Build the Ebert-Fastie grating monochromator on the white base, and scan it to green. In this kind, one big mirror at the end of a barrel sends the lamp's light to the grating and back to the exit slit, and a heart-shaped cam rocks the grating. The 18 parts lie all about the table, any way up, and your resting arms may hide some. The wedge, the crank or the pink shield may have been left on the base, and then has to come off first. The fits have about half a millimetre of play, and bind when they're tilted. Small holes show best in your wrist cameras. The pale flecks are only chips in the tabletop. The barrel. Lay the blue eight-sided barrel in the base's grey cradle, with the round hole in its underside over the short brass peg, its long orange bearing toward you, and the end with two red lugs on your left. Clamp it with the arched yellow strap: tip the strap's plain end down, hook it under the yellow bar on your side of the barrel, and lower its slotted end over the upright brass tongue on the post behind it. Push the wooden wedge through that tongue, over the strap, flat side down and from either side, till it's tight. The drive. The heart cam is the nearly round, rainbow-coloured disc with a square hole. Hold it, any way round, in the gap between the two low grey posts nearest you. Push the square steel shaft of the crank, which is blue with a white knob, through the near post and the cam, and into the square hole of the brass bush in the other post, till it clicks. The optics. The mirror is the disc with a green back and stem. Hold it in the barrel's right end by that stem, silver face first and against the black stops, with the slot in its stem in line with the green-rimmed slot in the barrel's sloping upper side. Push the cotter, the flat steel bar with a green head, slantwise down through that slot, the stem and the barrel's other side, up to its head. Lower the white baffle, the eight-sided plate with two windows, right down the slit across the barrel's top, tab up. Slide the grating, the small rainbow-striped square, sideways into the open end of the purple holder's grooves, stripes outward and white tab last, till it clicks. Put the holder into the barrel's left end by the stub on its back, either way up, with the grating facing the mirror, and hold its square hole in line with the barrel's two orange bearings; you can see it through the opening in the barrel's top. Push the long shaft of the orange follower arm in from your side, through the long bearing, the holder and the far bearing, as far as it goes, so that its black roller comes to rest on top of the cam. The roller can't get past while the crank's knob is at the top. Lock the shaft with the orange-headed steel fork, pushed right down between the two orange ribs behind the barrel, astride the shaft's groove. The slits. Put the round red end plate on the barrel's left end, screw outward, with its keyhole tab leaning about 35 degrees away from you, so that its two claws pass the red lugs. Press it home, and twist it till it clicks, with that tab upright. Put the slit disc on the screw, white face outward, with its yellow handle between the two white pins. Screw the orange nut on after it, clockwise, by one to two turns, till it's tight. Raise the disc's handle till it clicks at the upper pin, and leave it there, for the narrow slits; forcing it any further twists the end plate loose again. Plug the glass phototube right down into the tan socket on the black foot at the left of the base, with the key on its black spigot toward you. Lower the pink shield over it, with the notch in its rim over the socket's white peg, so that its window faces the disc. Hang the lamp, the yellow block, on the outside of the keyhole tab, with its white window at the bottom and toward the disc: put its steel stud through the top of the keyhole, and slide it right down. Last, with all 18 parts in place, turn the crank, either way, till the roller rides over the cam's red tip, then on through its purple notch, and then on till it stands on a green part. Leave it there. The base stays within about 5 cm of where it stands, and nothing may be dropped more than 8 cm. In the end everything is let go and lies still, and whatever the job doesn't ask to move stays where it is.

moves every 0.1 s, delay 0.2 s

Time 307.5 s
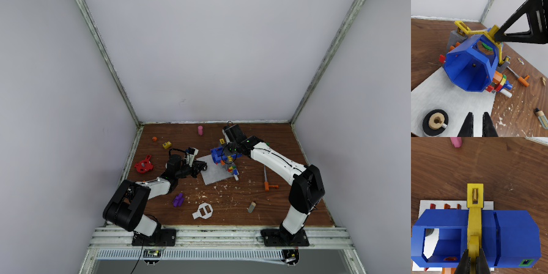C550 R527686382485581557595497530008 L498696364582530549558458430012

R504495492
R503496494496500498493
R502498496492500497493
R502499496491500496493
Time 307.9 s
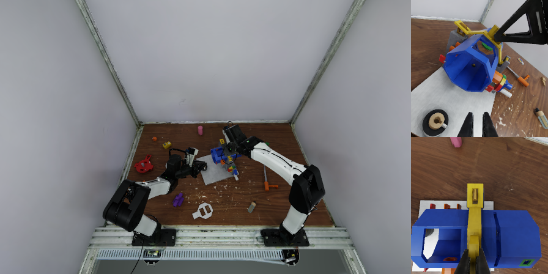C550 R527686382485581557595497530008 L498696364582530549558458430012

R500502498493500497493
R500502500496500499493
hold
hold
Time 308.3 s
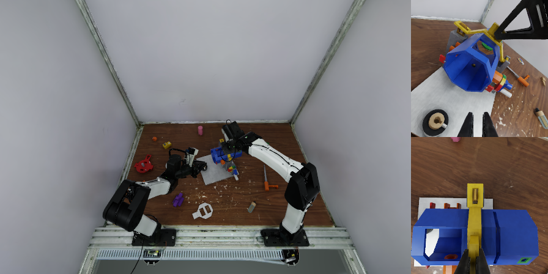C550 R527685382487584552595496530008 L498696364582530549558458430012

hold
hold
hold
hold
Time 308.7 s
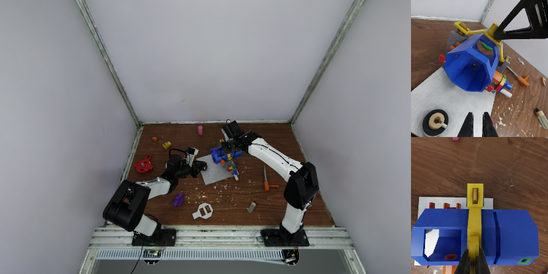C550 R527685382487585551595496530008 L498696364582530549558458430012

hold
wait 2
R499501500496500498493
R498502502492500497493
R499505502489500496493
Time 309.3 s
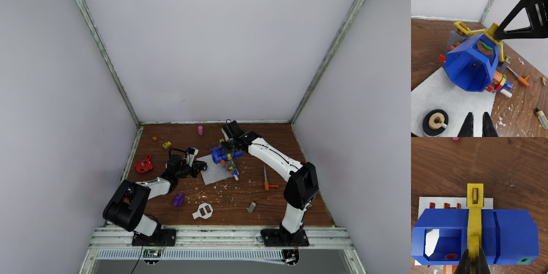C550 R527685382487585551595496530008 L498696364582530549558458430012

R499505502489500497493
R500503499493500498493
R501502498496500499493
R501501498
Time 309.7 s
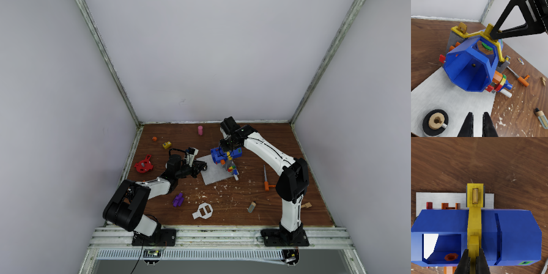C550 R527686384491590542595496530008 L498696364582530549558458430012

hold
R500500498499500500514
R500500499499500500510
R500500499499500500507
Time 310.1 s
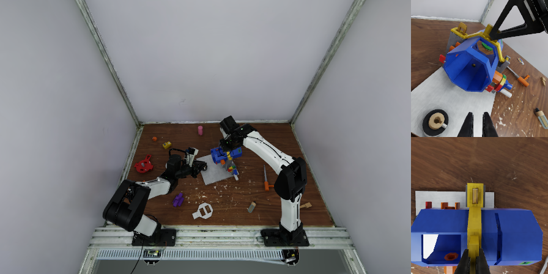C550 R527686384491591540595496530009 L498696364582530549558458430012

R499500502
R499500504
R498500505
R498500505
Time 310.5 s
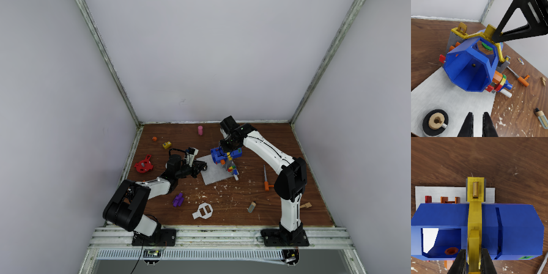C550 R527686382492592538595496530018 L498696364582530549558458430012

R498500505
R498499506
R498499506
R498499506
R498500506
R498500505
R498500505
R498500505
R498499505
R498499505
R498499505
R498499505
R498499505
R499491501
R501482497
R502473493
R503468489
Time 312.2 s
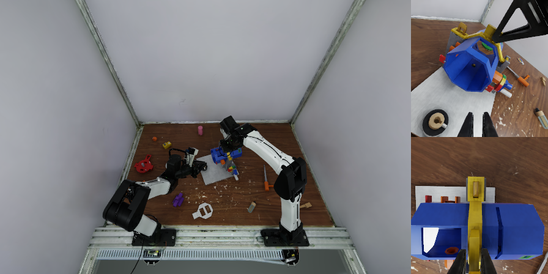C550 R527686382492592538595496530018 L498696364582530549558458430012

R502454488506499504500
R502442489510499508500
R503432495514499514500
R504425503517499519500
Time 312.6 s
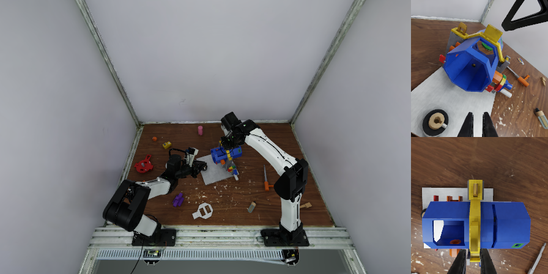C550 R528678381491592539595497530018 L498696364582530549558458430012

R516440511515502520500
R527458519512505519500
R532474521509506516500
R533487515506507512500
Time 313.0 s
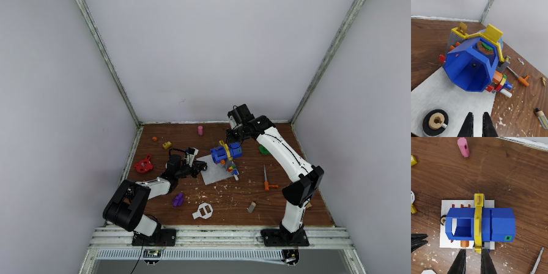C550 R531661382478584550596509528018 L498696364582530549558458430012

R532491510505508510500
R535491505504509509500
R524487503505506507500
R527488500505508506500
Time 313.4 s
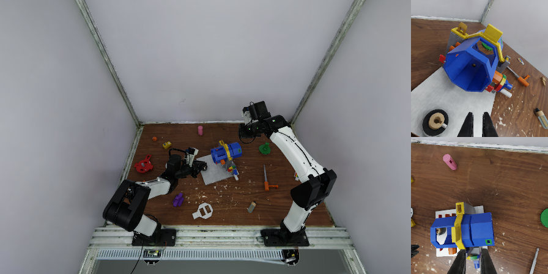C550 R544661387476581554597518517018 L498696364582530549558458430012

R529493497504509505500
R537497494503511504500
R529494496504509503500
R530494494504510503500
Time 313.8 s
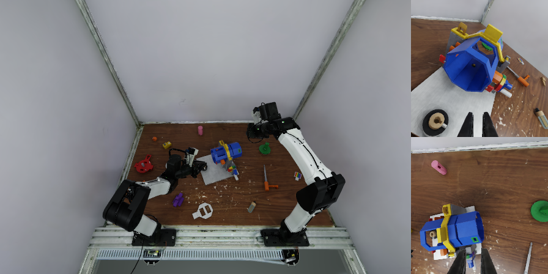C550 R555661387478581555597522507018 L498696364582530549558458430012

R530496491503511502500
R537500487502514502500
R530497491503511501500
R531499488502512501500
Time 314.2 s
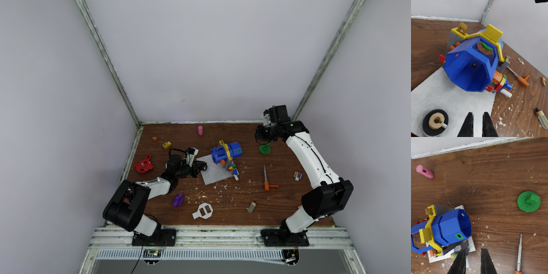C550 R565663385483581556597523495018 L498696364582530549558458430012

R531500486502513500500
R538505481501515499500
R531501486502512499500
R531501484502513498500
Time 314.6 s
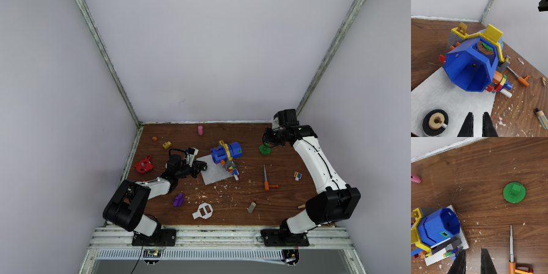C550 R575665381489583555595525482018 L498696364582530549558458430012

R531503481501514498500
R536508475499516497500
R528503482501513497500
R527505479500513497500
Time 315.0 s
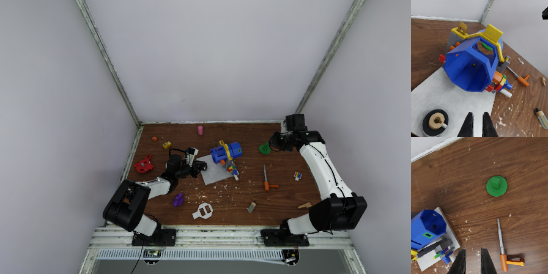C550 R585668376497584554592524469018 L498696364582530549558458430012

R528508475499514497500
R533512469498516497500
R527507476499513497500
R524507475499513496500
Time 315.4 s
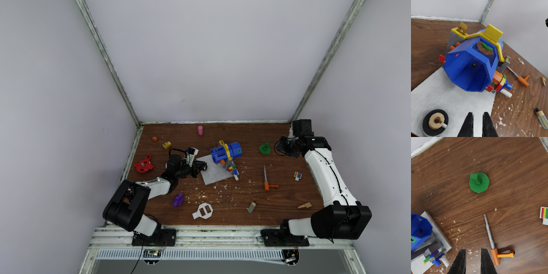C550 R593671369505585552587522456018 L498696364582530549558458430012

R524511473499514496500
R529516466498517496500
R531516462498518495500
R530515462498518494500
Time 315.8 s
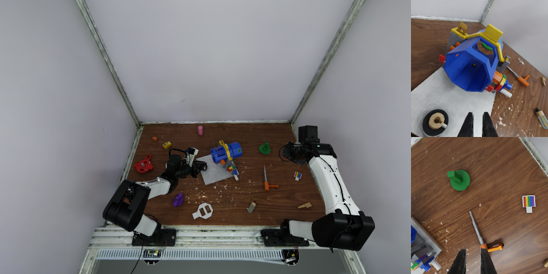C550 R600674362512587548580519444018 L498696364582530549558458430012

R528516462497518494500
R521511473498513495500
R520513472497513495500
R520516469497514495500
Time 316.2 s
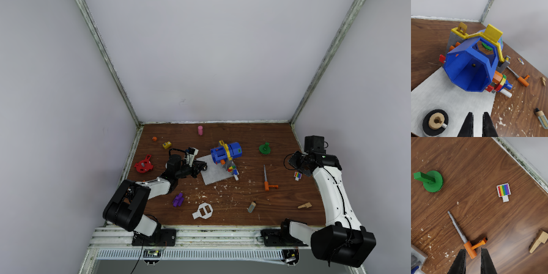C550 R608679351523588542570515430018 L498696364582530549558458430012

R522521461497517494500
R517515470498513495500
R516515470498513494500
R517518469497513494500
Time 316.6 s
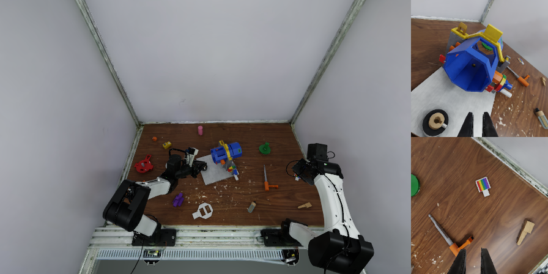C550 R613685342530589535560511421018 L498696364582530549558458430012

R519524462496516493500
R516517471498513494500
R515518472498512493500
R515523471498512493500
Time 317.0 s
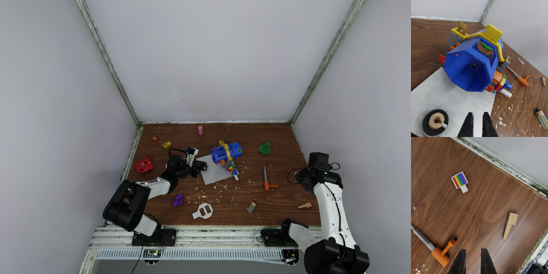C550 R617691333536589527550506413018 L498696364582530549558458430012

R515529467497513493500
R514530470498512493500
R513528476499511493500
R511519485500508493500
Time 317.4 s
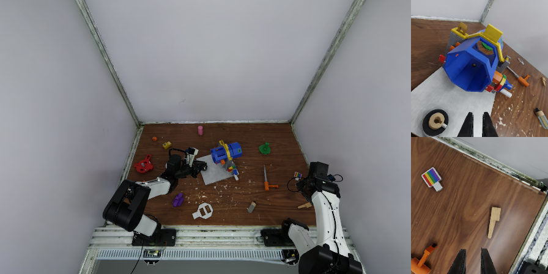C550 R620699323541589519539502408018 L498696364582530549558458430012

R510517490500506493500
R509516493501504493500
R508517492501503494500
R510515495501503495500
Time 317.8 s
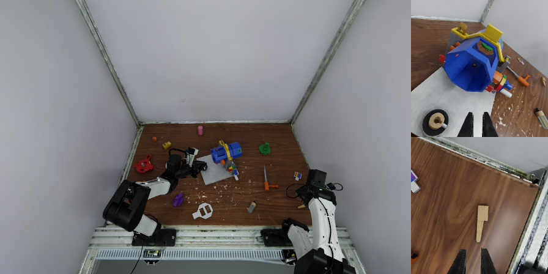C550 R621706318544588515533500406018 L498696364582530549558458430012

R512511499501502495500
R512510502501501495500
R510511502500500496500
R509510501500499496500
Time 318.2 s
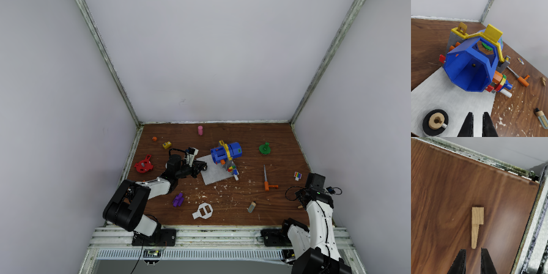C550 R623710317546588514530500405018 L498696364582530549558458430012

R509510501500499496500
R509510501500499497500
R507508501500498497500
R505506501500498497500
